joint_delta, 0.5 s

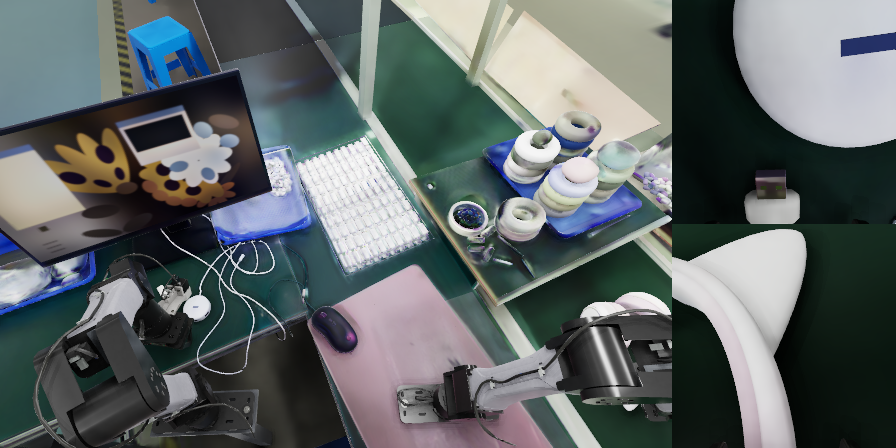R joints -95 107 56 -5 -17 0, 17 -681 21, 25 -55 -80, -96 -8 -25, 53. L joints 30 76 37 -53 1 39, 148 339 20, -3 -3 -100, -16 -99 3, 60. Camera -110 -28 834, 57 -1 -82, -3 -100 -1

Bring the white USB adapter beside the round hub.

R501493512477501491501 L500497494526500494499
